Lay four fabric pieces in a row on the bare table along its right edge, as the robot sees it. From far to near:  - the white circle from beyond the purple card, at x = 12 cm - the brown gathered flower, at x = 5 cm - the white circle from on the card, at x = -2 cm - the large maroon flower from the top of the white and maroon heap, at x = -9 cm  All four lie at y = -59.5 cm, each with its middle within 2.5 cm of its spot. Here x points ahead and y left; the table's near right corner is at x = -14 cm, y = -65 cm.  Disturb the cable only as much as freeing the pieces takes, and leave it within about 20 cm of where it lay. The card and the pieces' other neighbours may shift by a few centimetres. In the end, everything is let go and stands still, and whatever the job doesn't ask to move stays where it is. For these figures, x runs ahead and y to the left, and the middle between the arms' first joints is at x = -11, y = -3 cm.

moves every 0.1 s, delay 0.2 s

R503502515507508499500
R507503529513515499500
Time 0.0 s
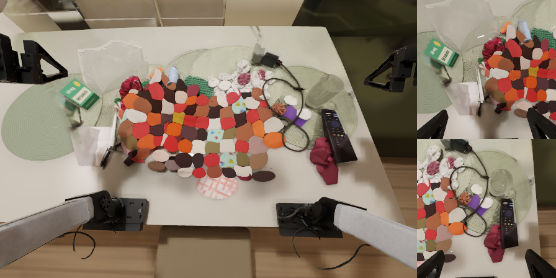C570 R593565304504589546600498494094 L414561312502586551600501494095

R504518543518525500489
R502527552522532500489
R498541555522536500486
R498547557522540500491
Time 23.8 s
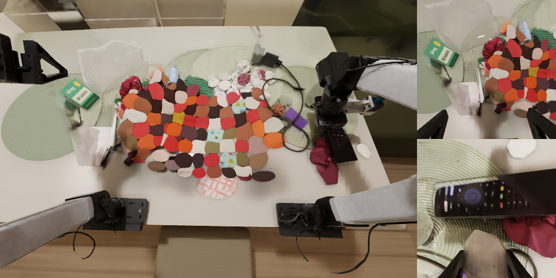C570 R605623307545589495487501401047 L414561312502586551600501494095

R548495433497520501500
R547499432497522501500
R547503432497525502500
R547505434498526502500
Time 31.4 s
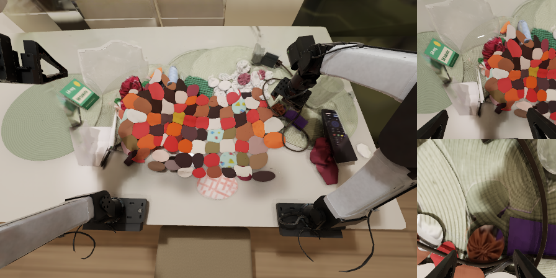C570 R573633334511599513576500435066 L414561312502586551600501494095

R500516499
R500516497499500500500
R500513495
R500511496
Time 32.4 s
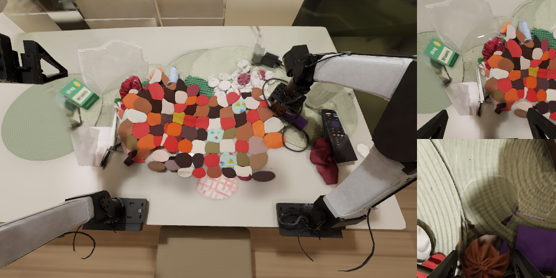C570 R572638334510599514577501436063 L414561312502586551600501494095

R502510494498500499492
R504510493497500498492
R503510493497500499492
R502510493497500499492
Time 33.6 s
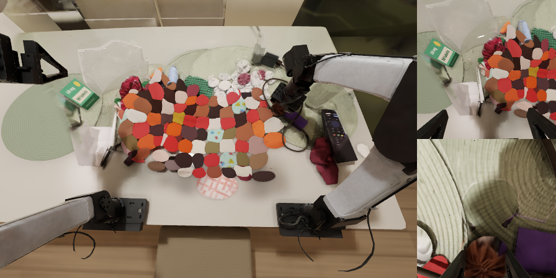C570 R573638335511598515577501437045 L414561312502586551600501494095

R504499492494500500500
R508498497494499500500
R510486499493500500500
R511475500494500501500
R510462506499501501500
R507452511504501501500
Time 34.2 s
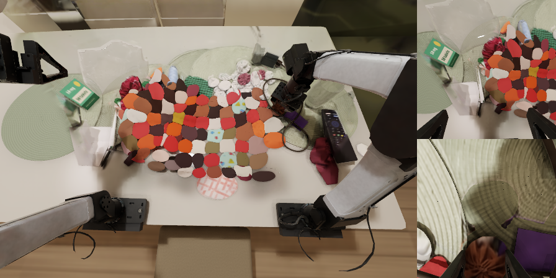C570 R573638335511599511578498438045 L414561312502586551600501494095

R503460509504501500500
R501468505504500500500
R502475501
R502477501503501500500
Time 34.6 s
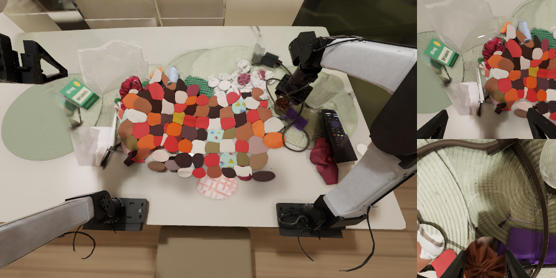C570 R575631338510599510578498437045 L414561312502586551600501494094

R502477502504501500500
R502477503504501500500
R502478504504500500500
R502482504504500500500
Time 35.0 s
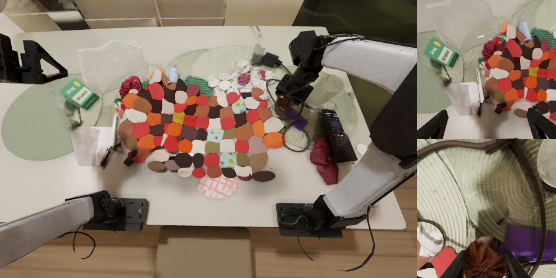C570 R575631337510599509578497437045 L414561312502586551600501494094

R502490503
R502499500
R502503500
R502504500
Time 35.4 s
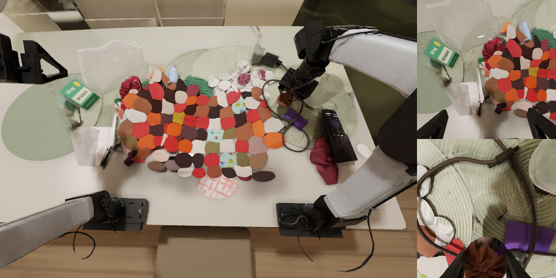C570 R575625338510599513578500437045 L414561312502586551600501494094

R501503500
R500503500
R500503501
R500503500
R500503501
R500503500
R500503500
R507497493499497500500
R514490485499494500500
R528481470499491500500
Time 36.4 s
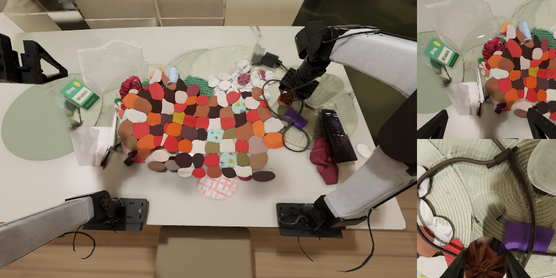C570 R575625338510599513578500438045 L414561312502586551600501494094

R538470458499488500500
R545461450500487501500
R547460446500486502500
R548470444499486502500
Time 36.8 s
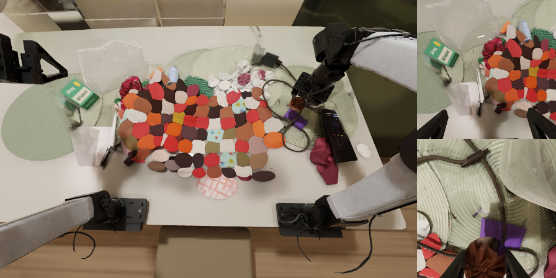C570 R588618328511599513582498443045 L414561312502586551600501494094

R548478444498486502500
R549489445499488501500
R550495447500490501500
R552505449501493501500
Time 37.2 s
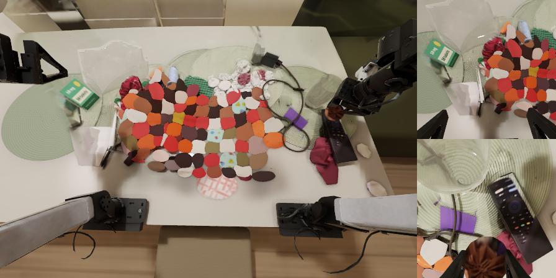C570 R608609310511598514585498447045 L414561312502586551600501494094

R553511452502495500500
R553520455503497500500
R554525458504498499500
R554528462506500497500
